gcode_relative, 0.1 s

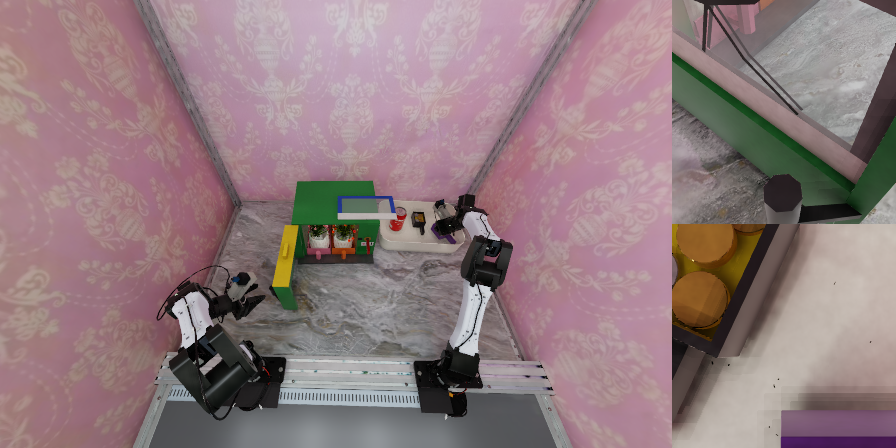R 561 -405 48, 45 20 -87, 36 -93 -2, 4. L 200 305 150, 56 -66 -51, -76 -65 1, 47. Camera -100 40 889, 63 2 -78, 2 -100 0

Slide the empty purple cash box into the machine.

T1 G91 G1 X-0.5 Y0.8 Z11.2 A-0.3 B-1.2 C-0.1 S0.0
T2 G91 G1 X0.0 Y0.0 Z0.0 A0.0 B0.0 C0.0 S47.4
